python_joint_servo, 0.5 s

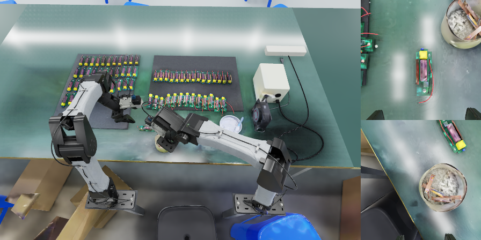R joints 62 105 93 -52 0 1, 209 85 171, 21 39 -89, 88 -48 0, 35. L joints 4 107 88 -74 35 95, 342 237 137, 0 -58 -82, -100 0 0, 70. Camera -105 9 911, 48 2 -88, 3 -100 -1
right.servo_j([1.089, 1.825, 1.631, -0.915, 0.003, 0.010])
right.gripper.move(0.035)
left.servo_j([0.077, 1.871, 1.531, -1.293, 0.616, 1.664])
left.gripper.move(0.070)

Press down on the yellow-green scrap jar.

finish()
